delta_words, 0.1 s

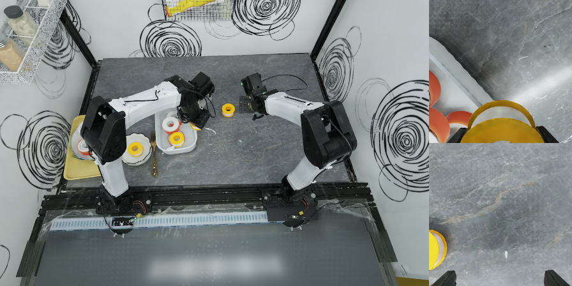R 163 756 569, 6 82 58, 100 -3 -6, 78. L -68 738 474, 9 98 18, 87 0 -49, 57. Camera 841, 0 89 46, 100 0 0

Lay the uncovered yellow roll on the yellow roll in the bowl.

R left 62 down 15 away 18 tipaway 3 cw 3 tipleft 1 open 1 L left 70 up 16 near 19 tipaway 2 ccw 9 tipright 1 close 41
